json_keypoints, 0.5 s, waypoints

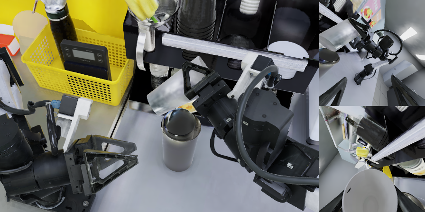R 204 -5 298, 76 64 -8, 29 -44 -85, 65. L 22 67 283, 45 -89 7, -62 -26 74, 91. Camera -212 -52 770, 57 16 -81, 28 -96 0
{"right": {"points": [113.0, -81.9, 307.8, 192.1, 14.2, 334.8, 216.6, -23.5, 262.1]}, "left": {"points": [-31.8, 173.7, 274.4, -11.8, 52.8, 323.9, 56.7, 81.3, 241.3]}}

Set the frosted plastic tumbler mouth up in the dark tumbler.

{"right": {"points": [102.9, -68.3, 321.6, 173.2, 35.9, 327.1, 212.0, -15.5, 288.0]}, "left": {"points": [-33.0, 172.9, 270.3, -12.1, 51.6, 318.9, 57.5, 82.2, 237.2]}}
